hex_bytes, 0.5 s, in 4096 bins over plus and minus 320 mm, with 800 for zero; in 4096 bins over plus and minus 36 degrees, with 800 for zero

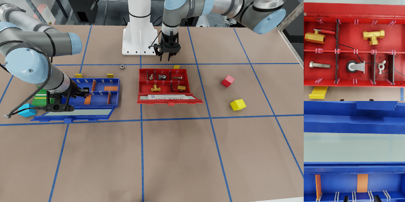R -316 558 276, -9 97 22, -99 -8 -6, 44. L 102 563 531, 0 100 0, -100 0 -3, 43. Camera 704, 4 91 42, 100 -5 0

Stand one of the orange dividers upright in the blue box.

5017D78449019EB85881E803800801800800800832
